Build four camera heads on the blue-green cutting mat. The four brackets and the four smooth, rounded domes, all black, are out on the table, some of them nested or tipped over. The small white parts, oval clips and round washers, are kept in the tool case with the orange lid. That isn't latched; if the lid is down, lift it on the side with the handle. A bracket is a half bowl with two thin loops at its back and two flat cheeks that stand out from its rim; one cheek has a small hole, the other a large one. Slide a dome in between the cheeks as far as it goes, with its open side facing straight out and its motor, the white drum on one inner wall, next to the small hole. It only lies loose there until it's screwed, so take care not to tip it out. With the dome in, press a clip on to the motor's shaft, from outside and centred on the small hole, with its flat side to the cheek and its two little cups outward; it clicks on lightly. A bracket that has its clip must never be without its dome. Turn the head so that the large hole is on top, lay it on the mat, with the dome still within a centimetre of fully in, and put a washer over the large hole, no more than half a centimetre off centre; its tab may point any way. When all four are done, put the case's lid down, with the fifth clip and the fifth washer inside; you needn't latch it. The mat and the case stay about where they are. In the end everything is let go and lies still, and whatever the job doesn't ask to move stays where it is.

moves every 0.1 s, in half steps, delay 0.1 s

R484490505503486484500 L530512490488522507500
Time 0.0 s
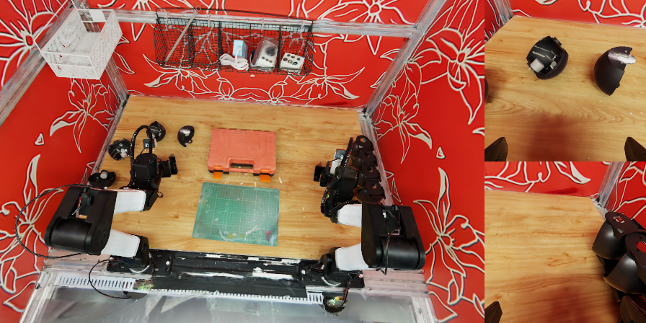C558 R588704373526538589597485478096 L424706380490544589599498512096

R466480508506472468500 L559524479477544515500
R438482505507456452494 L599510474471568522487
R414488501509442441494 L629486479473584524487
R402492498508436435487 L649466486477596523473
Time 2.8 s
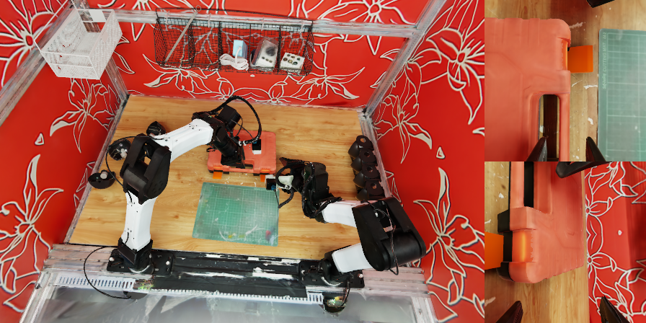C558 R536703370454540579504412547061 L503706373551586496496499400032

hold
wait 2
L502504506504498498500
L504508508
L506520508
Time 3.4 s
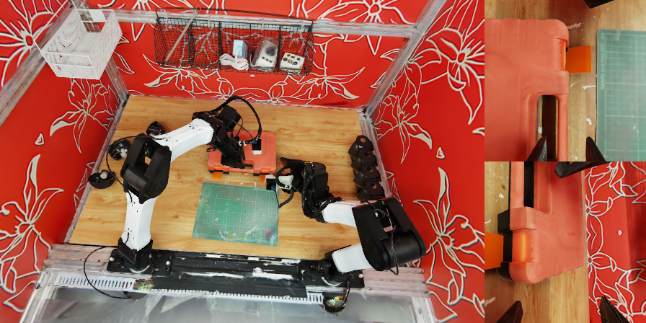C558 R536703370454540579504412547061 L503706373551586496495498400032

L504534506504500500500
L502544502
L500548498
L500544498
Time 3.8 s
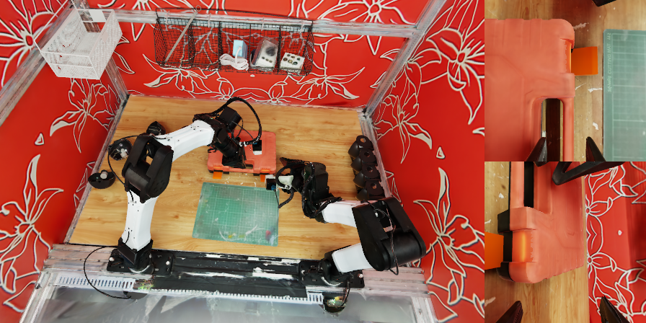C558 R536703370454540579504412547061 L504709374552585497495500400032

L500540500
L500538498
L498538496500500502500
L496534496
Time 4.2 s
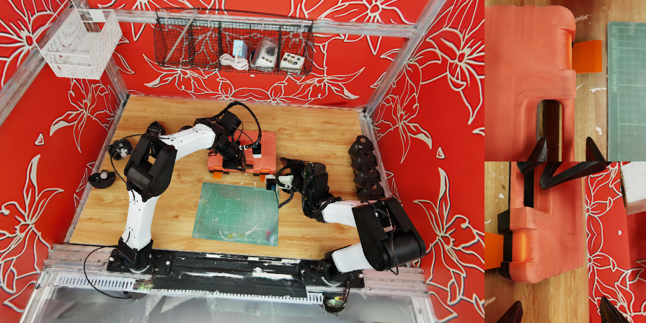C558 R536703370454540579504412547061 L504714374552585497495500400032

L496530496
L496522496
L496518496
L496514496
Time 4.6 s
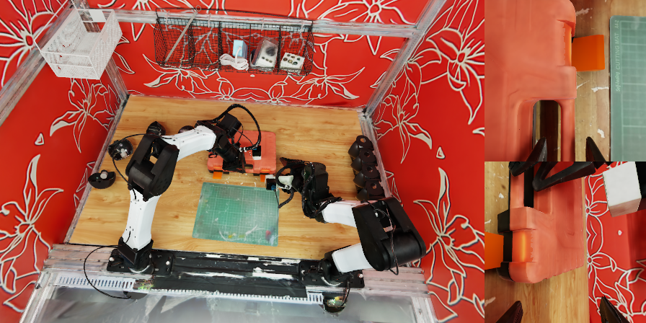C558 R536703370454540579504412547061 L504716374552585497495499400032

L496514496
L496514494
L496512496
L498508498
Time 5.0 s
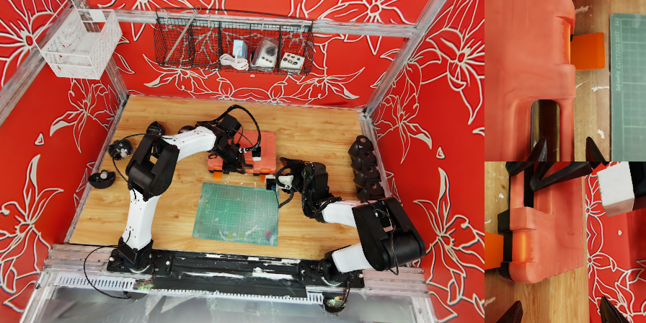C558 R536703370454540579504412547061 L504717374552586497495499400032

hold
hold
hold
hold
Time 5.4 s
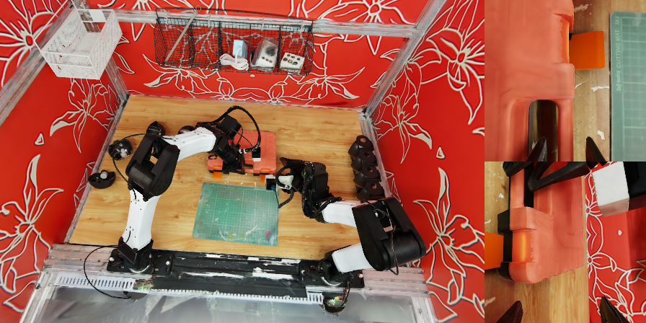C558 R536703370454540579504412547061 L504718373552585497495499400032

hold
L496502494496500502500
L493504488494500502500
L491498480484502505475
L489492475476502505475
L493476484472502504488
L495464486466500502495
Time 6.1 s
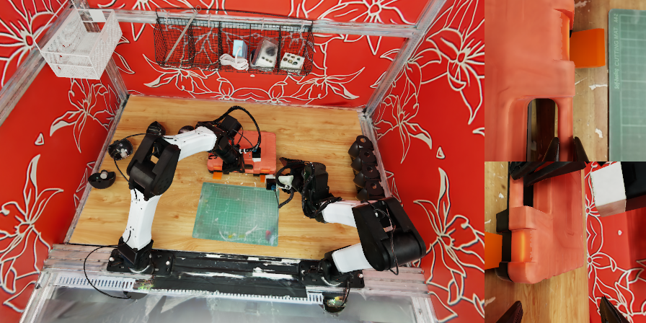C558 R536703370454540579504412547061 L504718373550586494495497400012

L495458490464500500495
L497456490466500500495
L496460492470500498490
L496464494474500497490
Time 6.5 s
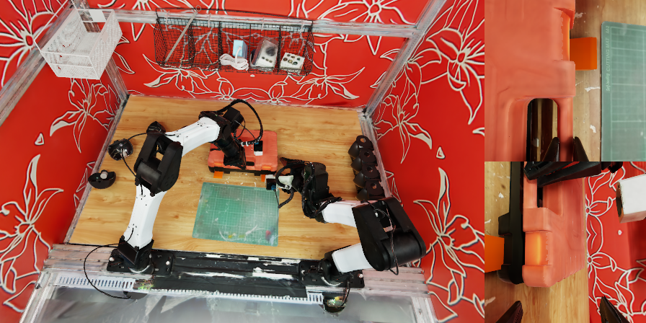C558 R536703371454540579504412547061 L504713375549586485494486401012

L496470494480500497490
L496474496482498497490
L496480494486498495490
L498482494488498495490
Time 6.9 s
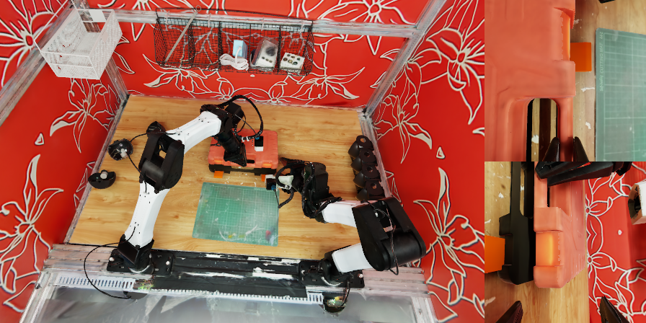C558 R536703371454540579504412548061 L505710375548585480494480402012

L498486494490498495490
L498486494490498495490
L498486494490498495490
L498486494490498495490
L498486494490498495490
